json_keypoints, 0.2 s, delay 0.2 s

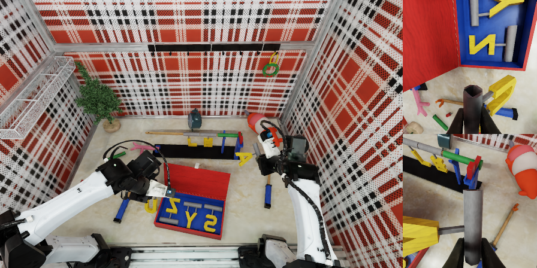R 298 -297 233, 66 25 -71, 34 -94 -1, 19. L 200 126 170, 26 -13 -96, -93 23 -28, 19. Camera -124 -61 882, 65 -1 -76, -1 -100 0
{"right": {"points": [218.3, -326.9, 318.6, 291.0, -279.3, 233.6, 304.2, -315.6, 233.3]}, "left": {"points": [168.6, 141.2, 284.5, 181.8, 130.6, 164.1, 217.6, 121.6, 175.0]}}

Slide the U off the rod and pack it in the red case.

{"right": {"points": [218.1, -326.8, 318.6, 291.6, -281.1, 233.7, 303.4, -313.3, 233.4]}, "left": {"points": [164.7, 103.8, 282.4, 170.4, 95.4, 161.5, 204.9, 88.4, 169.0]}}
